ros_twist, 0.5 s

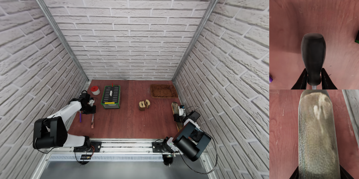R 249 -479 35, 62 -7 -79, -7 -100 3, 61. L 270 334 50, 13 0 -99, 13 -99 2, 26. Camera -52 -55 810, 62 -1 -78, 0 -100 1

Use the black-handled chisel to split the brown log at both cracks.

right_twist: {linear: {x: 0.000, y: 0.000, z: 0.000}, angular: {x: 0.00, y: 0.00, z: 0.00}}
right_gripper: {position: 0.020}
left_twist: {linear: {x: 0.002, y: 0.000, z: -0.013}, angular: {x: 0.00, y: -0.01, z: 0.00}}
left_gripper: {position: 0.000}
